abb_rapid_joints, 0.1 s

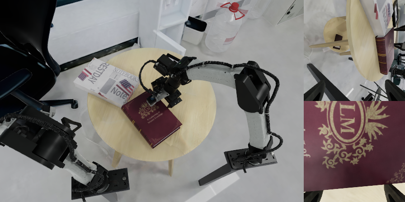R joints 43 124 93 -49 -9 -77, 317 12 37, 3 23 -97, 86 49 14, 94. L joints 55 101 54 -71 42 54, 201 400 75, 35 -67 -65, 6 -68 73, 94. Camera -136 211 879, 46 -16 -87, -18 -98 8
T_ROB_R: MoveAbsJ [42.5,124.1,93.3,-48.9,-8.7,-77.2], vmax, fine, tool0;
T_ROB_R: g_MoveTo 94.0;
T_ROB_L: MoveAbsJ [55.3,101.1,54.1,-71.2,42.3,54.1], vmax, fine, tool0;
T_ROB_L: g_MoveTo 94.0;

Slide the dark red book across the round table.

T_ROB_R: MoveAbsJ [46.9,131.0,102.7,-55.1,-11.9,-82.9], vmax, fine, tool0;
T_ROB_L: MoveAbsJ [65.6,111.9,51.9,-80.5,45.5,65.2], vmax, fine, tool0;
